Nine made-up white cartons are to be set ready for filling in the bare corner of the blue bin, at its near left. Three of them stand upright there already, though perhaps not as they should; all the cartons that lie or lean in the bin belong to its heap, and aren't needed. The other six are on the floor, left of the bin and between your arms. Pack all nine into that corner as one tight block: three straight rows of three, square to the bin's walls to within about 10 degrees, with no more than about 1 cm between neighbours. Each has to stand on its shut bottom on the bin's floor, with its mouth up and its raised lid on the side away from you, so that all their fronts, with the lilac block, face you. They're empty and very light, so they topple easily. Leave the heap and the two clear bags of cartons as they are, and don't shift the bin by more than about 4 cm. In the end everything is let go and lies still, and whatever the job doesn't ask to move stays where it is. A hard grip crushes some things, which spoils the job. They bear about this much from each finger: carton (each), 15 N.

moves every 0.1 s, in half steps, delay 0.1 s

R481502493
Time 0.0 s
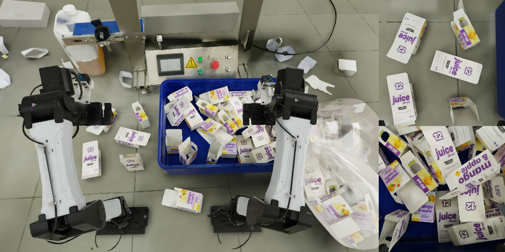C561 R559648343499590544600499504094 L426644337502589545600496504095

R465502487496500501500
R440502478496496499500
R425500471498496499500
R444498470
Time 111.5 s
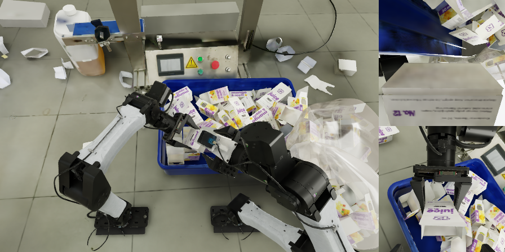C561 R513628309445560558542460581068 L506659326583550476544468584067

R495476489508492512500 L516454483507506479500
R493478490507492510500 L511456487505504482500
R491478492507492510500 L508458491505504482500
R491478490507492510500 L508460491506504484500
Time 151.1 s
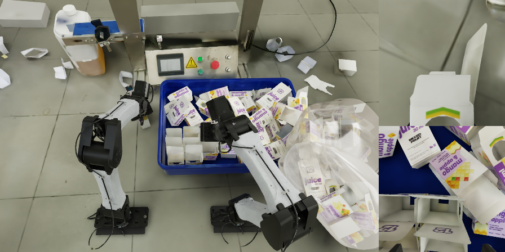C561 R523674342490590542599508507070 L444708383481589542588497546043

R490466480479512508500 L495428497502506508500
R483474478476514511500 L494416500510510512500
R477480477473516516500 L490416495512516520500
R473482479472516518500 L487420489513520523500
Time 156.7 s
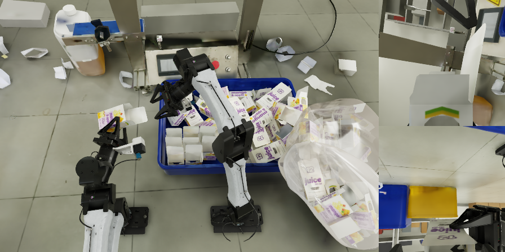C561 R469655351423558476532502405070 L442650336518490598518598507043

hold
hold
R490500501502502501524
R482498501504504501524
R470498488504506501513
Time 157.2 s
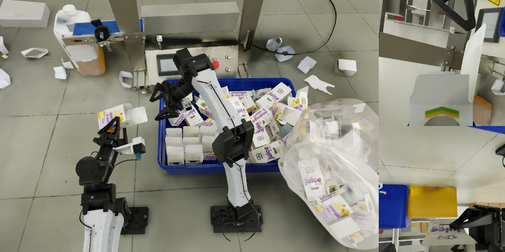C561 R469655351423558476532503405087 L442650336518490598518598507043

R465492479504506501500
R474484480507506502500
R479470485511506503500
R485474492511506503500
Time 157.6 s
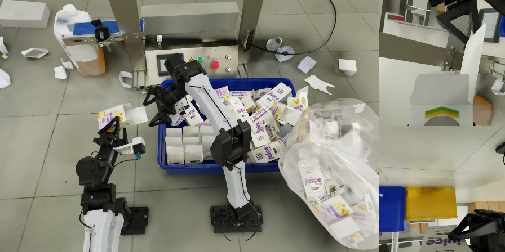C561 R463658348423558474532500405094 L442650336518490598518598507043

R487480491509506502500
R488486489506506500500
R493486491506506500500
R493482491508504500500
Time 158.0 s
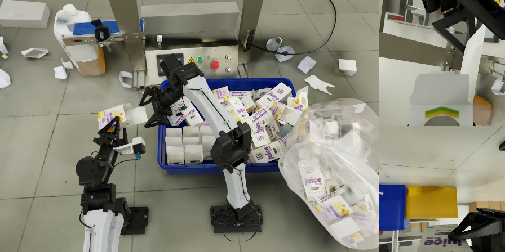C561 R460658346422558475531501405094 L442650336518490598518598507043

R493480491508504500500
R493482490508502500500
R496482493506502500500
R501482496507504502500
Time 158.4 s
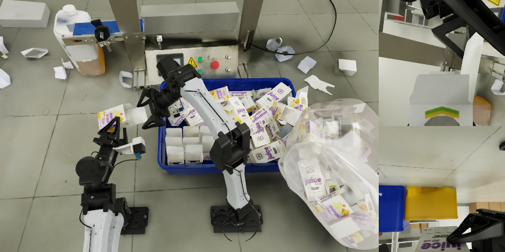C561 R458658345423558475532501405094 L442650336518490598518598507043

R504480499507504502500
R506482498509504502500
R506480498508504500500
R506480498506504500500
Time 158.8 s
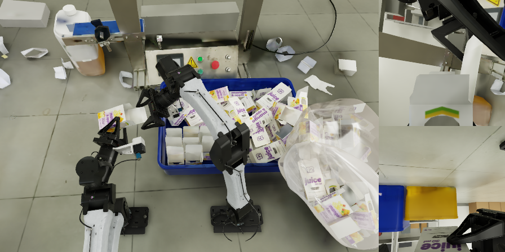C561 R457658345423558475532501405094 L442650336518490598518598507043

R505482496506502500500
R503486497
R502494499
hold
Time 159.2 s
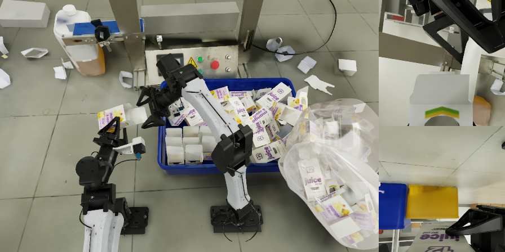C561 R458655345422559478531504405094 L442650336518490598518598507043

R501506502
R500504500
hold
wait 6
R500504500498500501467
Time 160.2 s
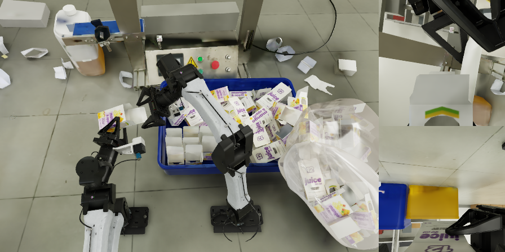C561 R458655345422559478530504405094 L442650336518490598518598507043

R498502501500500500467
R498502501500500500483
hold
hold
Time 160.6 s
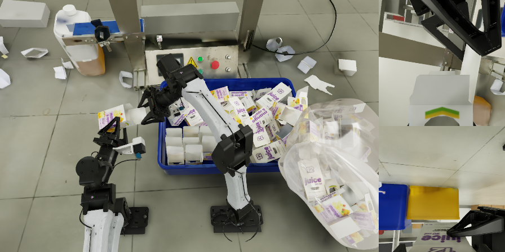C561 R458656345423559478530505405063 L442650336518490598518598506043

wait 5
L498498501500498500529
L498498501500498500529
L500498500500500500517
R504498505
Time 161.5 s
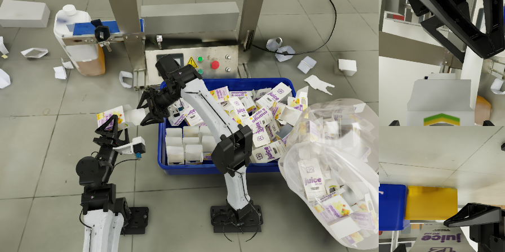C561 R458656344423560477531504405063 L442650336517490598518598507071

R504498507
R504498505
R502498506 L505512488494506500500
R501498504 L510526476487510498500
L505530453486510496500
L501532437488508495500
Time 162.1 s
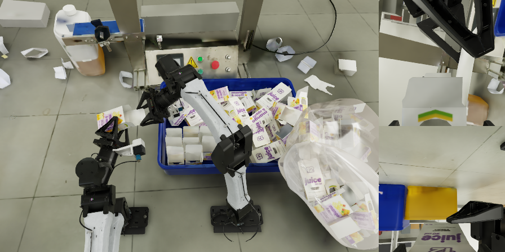C561 R458656344423559477531504405063 L442651334519492598518598504071

R502494506508500500500 L501522437485506492500
R503492510515498500500 L509520445478506488500
R514492513526496495500 L518502455471506485500
R523494514535492492500 L522476454473506485500
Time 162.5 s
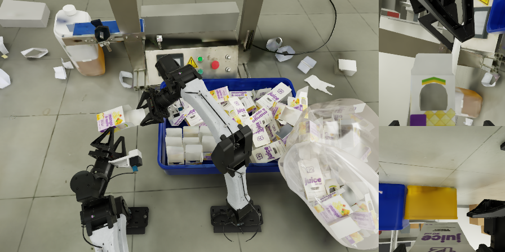C561 R458656344423559477532505405063 L441652325517496598520598501071

R540498516542490486500 L523456462473504485500
R554498514546488485500 L521456471468504482500
R567494510549486482500 L516456489461502480500
R574488504553482481500 L509454502459500479500
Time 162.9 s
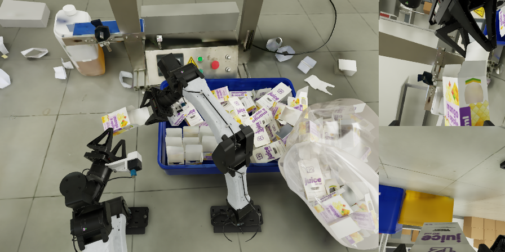C561 R462657346427566483537517409063 L445642319521504598525596490071

R581492500552480477500 L506448515459498480500
R586502496551478473500 L505444524459496480500
R589506498548476472500 L509444531462496482500
R591504497548476470500 L510442535464494483500
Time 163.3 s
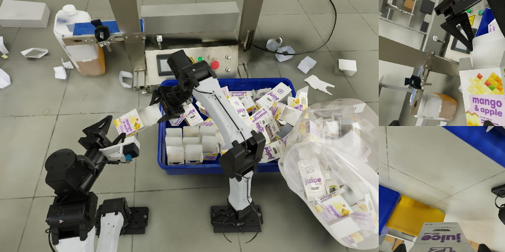C561 R472654347433574492547534418063 L448630322525521595533590472071

R570502499538480474500 L503464524471492487500
R570500497537480475500 L505464526474492489500
R574500496536478473500 L512460528476494488500
R567500495533482476500 L516456527481498491500
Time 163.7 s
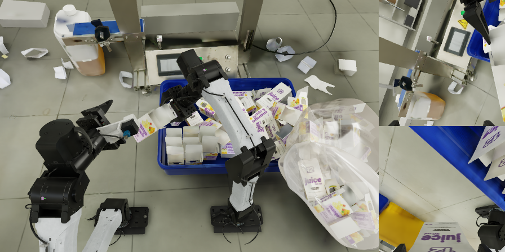C561 R482653347440580500557543430063 L450621327526533591538583459071

R576496495534480474500 L520456534483498490500
R579492494536478473500 L523458535481496491500
R570494497530480475500 L520462526485498492500
R576494495534478472500 L521460529487496491500
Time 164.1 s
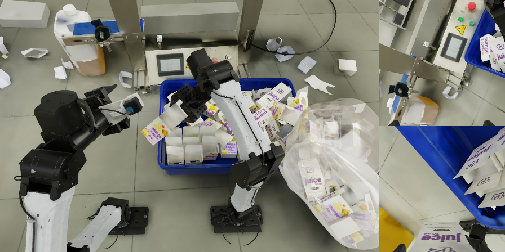C561 R492652347447584507567547442063 L455613334529539587541577451071

R581492493537474469500 L519468530485494492500
R593488492540472464500 L523462531488496493500
R601482490541470463500 L522458525493498491500
R601484488540468459500 L511482516492496494500
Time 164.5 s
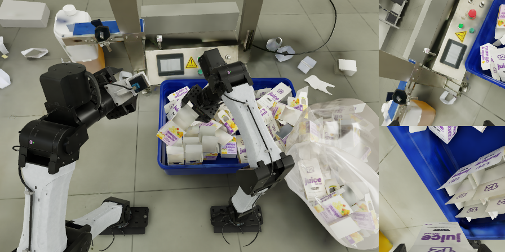C561 R503649347455588515577547457063 L459606341530544585543573447071

R598488487538468458500 L502494501495498497500
R594492486535466457500 L498496492
R593494484533466455500 L498494492
R591498482529468456500 L498490494
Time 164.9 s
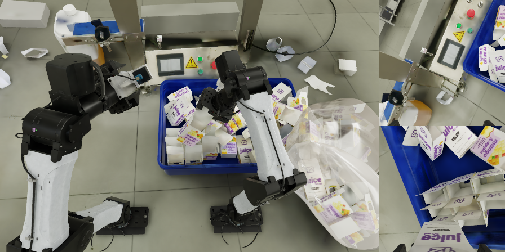C561 R516646345465590525588541477063 L460606343530547583544570444071

R588498479527468455500 L498488494
R583500476525470456500 L499490496
R578502476523470456500 L499494498
R558502484517478466500
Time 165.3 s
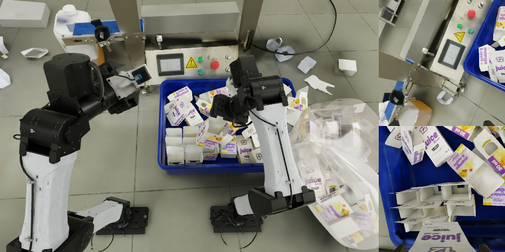C561 R527645341476591532596527494063 L460605342530546583545570445071

R552502487514482469500
R547502489513484471500
R547504489511486474500
R542500488512488476500
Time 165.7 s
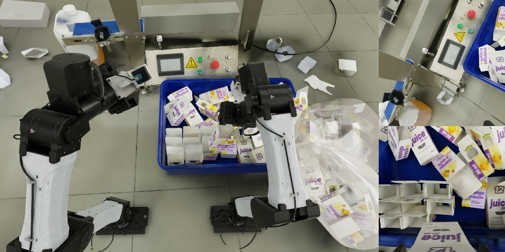C561 R534645338483592536599516505063 L460605342530546583545570445071

R537500491512490478500
R534500495510492478500
R532500497509492479500
R526500503508496483500
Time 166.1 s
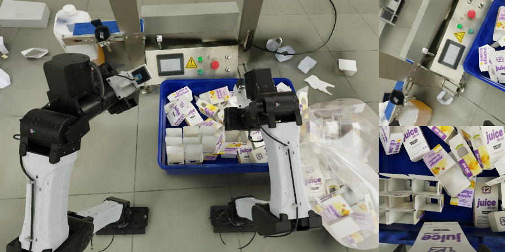C561 R537645335487592538599509511063 L460605342530546583545570445071

R525502501508496483500
R526502497508496485500
R526500497508498485500
R523496502509500487500
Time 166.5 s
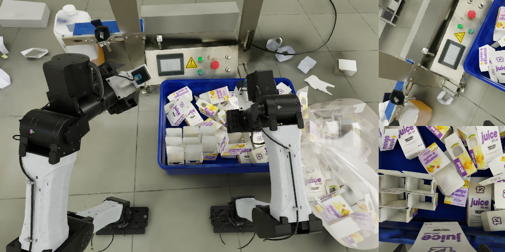C561 R539645334490592538599505513063 L460605342530546584545571445071

R516496506507500490500
R515500508505500490500
R513500509506500492500
R513500509506502492500
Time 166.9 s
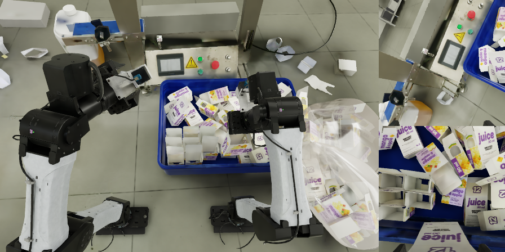C561 R540645333491591539599504515063 L460605342530546583545570445071

R512498507506502492500
R508496506505502495500
R503498503
hold
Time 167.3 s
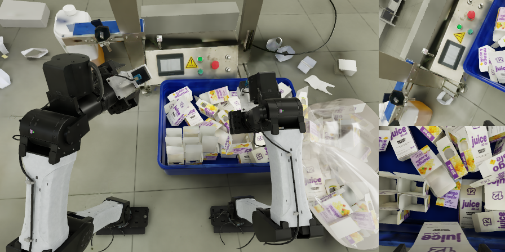C561 R542645334494591541599500514063 L460605342530546583545570445071

hold
hold
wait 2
R502516516504500501500
R505532532508500500500
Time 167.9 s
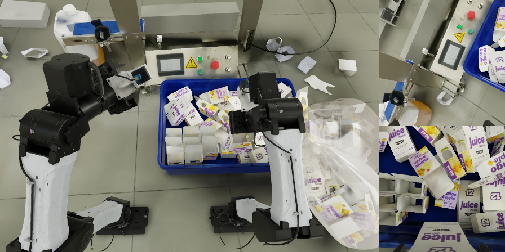C561 R542645334495591542599499513063 L460605342530546583545570445071

R502558530508500500500
R499568527510500499500
R497548520511500501500
R500544515508500500500
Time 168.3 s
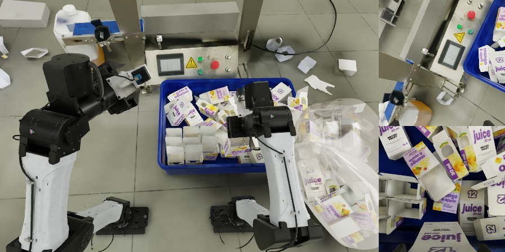C561 R543656336496591541599499513063 L460605342530546583545570445071

R501548512506500500500
R500554492502504499500
R499546475500506500500
R477522486505508503500
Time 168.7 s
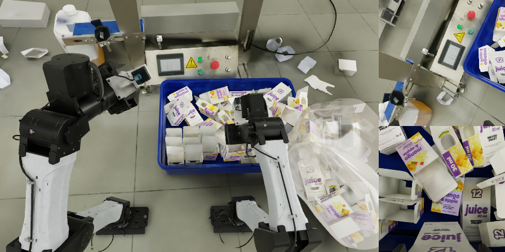C561 R543666334496591541599498513063 L460605342530546583545570445071

R454512499507508504500
R438526509505508511500
R441544513502512514500
R451550510500514515500
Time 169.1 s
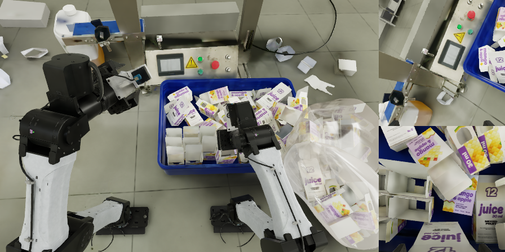C561 R536670332494590542599500513063 L460605342530546583545570445071

R455542509502514514500
R470522511503512512500
R476518511505512509500
R480518512504508505500
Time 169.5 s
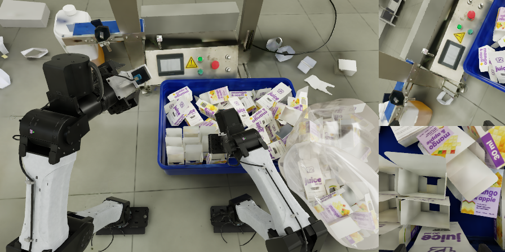C561 R529678332491591541599506509063 L460605342530546583545570445071

R479522508501506504500
R484520509
R486518510
R488520510
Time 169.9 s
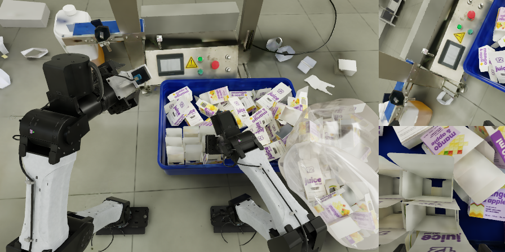C561 R527681332490590542599508508063 L460605342530546583545570445071

R492520509499502498500
R495520505
R499518502
R498516501498500499500
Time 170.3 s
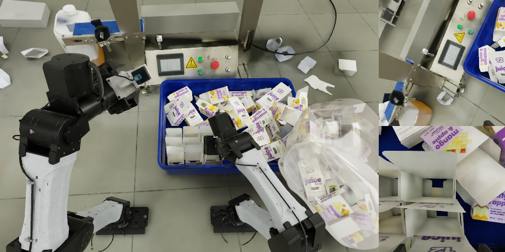C561 R526683333490590542599507507063 L460605342530546583545570445071

R499510502
R499506502
R499504502
R498506501
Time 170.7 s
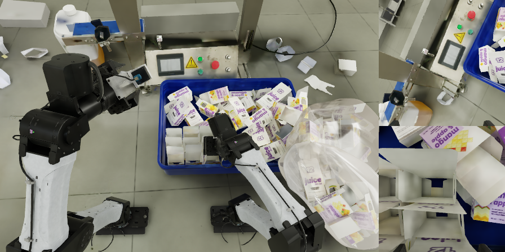C561 R526684333490590542599507507063 L460605342530546583545571445071

R498506501
R498506501
R498504501
hold
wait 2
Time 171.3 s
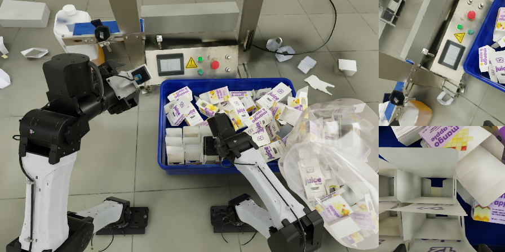C561 R526685333491591541600507507063 L460605342530546583545571445072

hold
R500500500500500500507
R500500500500502500507
hold
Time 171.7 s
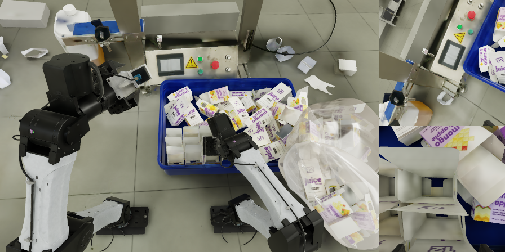C561 R526685333491591541599507507067 L460605342530546583545571445072

hold
hold
hold
R503494497
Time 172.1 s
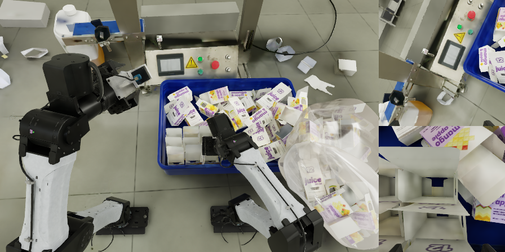C561 R525685333491591541600507507070 L460605342530546583545571445072

R502488493497500497500
R502476491
R499462488495500497500
R504440491495502497500
R507430490495506495500
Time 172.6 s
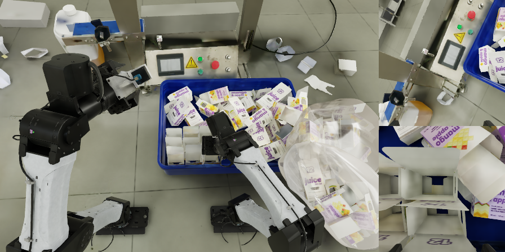C561 R525682332492591540600506507070 L460605342530546583545571445072

R502420479496508493500
R495418466497512490500
R477416457499508490500
R468418455501508489500
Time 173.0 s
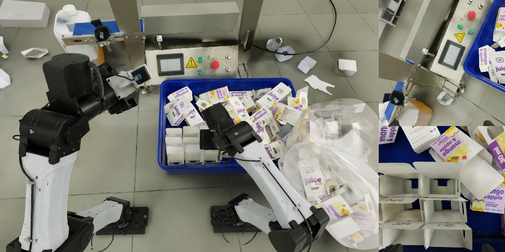C561 R522669331493591542600505506070 L460605342530546583545571445072

R463424452503506489500
R465432452503506489500
R473444456504506491500
R481454462504506491500
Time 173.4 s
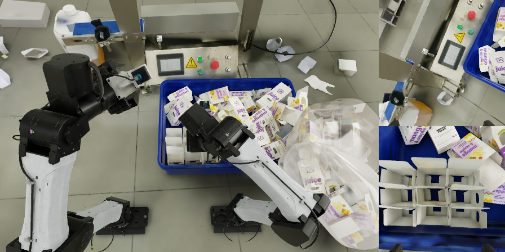C561 R511656325493589545599502510070 L460605342530546583545571445072

R499472475504508491500
R513486488502508491500
R522494496500508494500
R520494498500506494500
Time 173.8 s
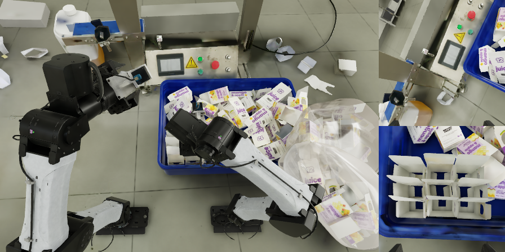C561 R507652321495589546600500510070 L460605342530546583545571445072

R516494499501504496500
R515492500
R510494499
R506496500
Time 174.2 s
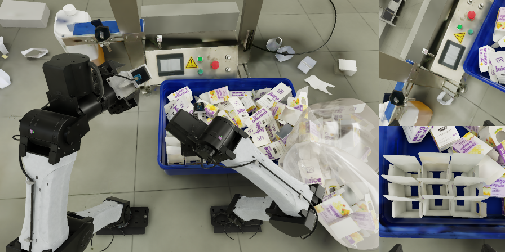C561 R509651321497589546600499508070 L460605342530546583545571445072

hold
hold
hold
hold
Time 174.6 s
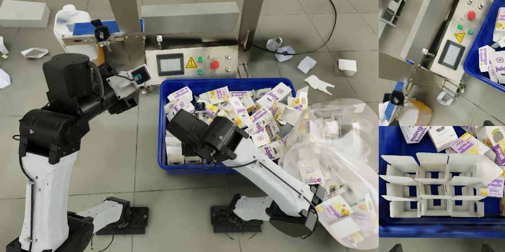C561 R509651321498589546600498508070 L460605342530546583545571445072

hold
hold
hold
hold
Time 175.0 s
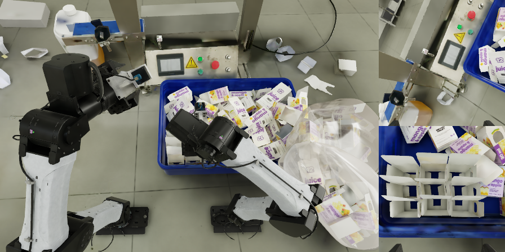C561 R509651321498589546600498508070 L460605342530546583545571445072

hold
hold
hold
hold
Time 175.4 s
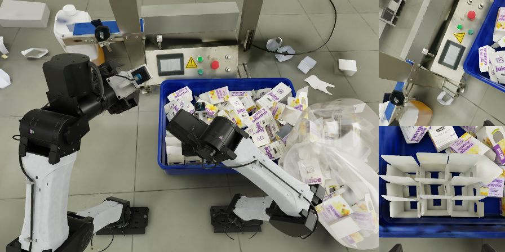C561 R509651321498589546600498508070 L460605342530546583545571445072

hold
hold
hold
hold
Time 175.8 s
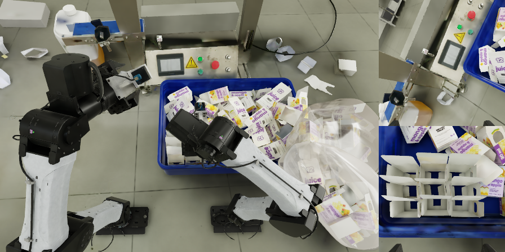C561 R509651321498589546600498508070 L460605342530546583545571445072

done
